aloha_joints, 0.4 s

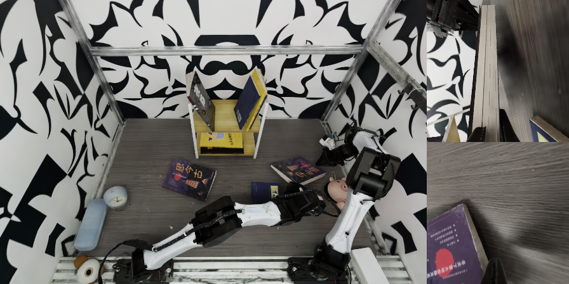R joints -26 133 108 -68 -26 -25, 425 -433 36, 14 41 -90, 0 -91 -42, 0. L joints -73 147 115 0 -44 70, 300 -279 81, 84 -38 -39, -33 21 -92, 10. Camera -120 67 891, 62 -1 -78, -1 -100 0
[-1.283, 2.565, 2.008, 0.001, -0.767, 1.221, 0.10, -0.452, 2.328, 1.885, -1.183, -0.449, -0.438, 0.00]

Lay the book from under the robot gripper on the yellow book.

[-1.287, 2.509, 2.012, -0.022, -0.757, 1.224, 0.00, -0.454, 2.316, 1.935, -1.164, -0.478, -0.441, 0.00]
